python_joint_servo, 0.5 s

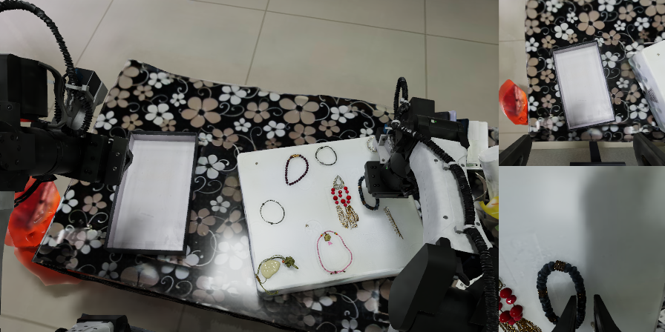R joints 0 119 104 -73 -1 -12, 408 -226 111, 4 1 -100, 22 -98 0, 17. L joints 13 76 99 -84 6 12, 274 274 322, 49 1 -87, -1 -100 -2, 94. Camera 63 -19 812, 44 10 -89, 22 -97 0
right.servo_j([0.002, 2.070, 1.813, -1.277, -0.009, -0.217])
right.gripper.move(0.017)
left.servo_j([0.224, 1.333, 1.731, -1.466, 0.103, 0.215])
left.gripper.move(0.094)

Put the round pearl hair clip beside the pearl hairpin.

right.servo_j([0.004, 2.153, 2.116, -1.439, -0.014, -0.166])
right.gripper.move(0.058)
